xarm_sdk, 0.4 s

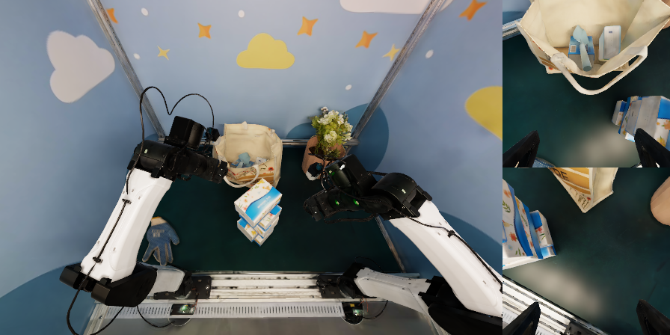R 214 -163 296, 41 20 -89, 49 -87 2, 94. L 313 187 348, 54 -25 -80, -41 -91 1, 94. Camera -53 64 798, 63 -1 -77, 0 -100 1
right.set_servo_cartesian([213.6, -163.0, 295.9, 178.6, -27.1, 29.9])
right.set_gripper_position(847)
left.set_servo_cartesian([313.5, 187.0, 347.8, 179.1, -36.8, -23.5])
left.set_gripper_position(846)

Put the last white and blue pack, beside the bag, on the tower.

finish()
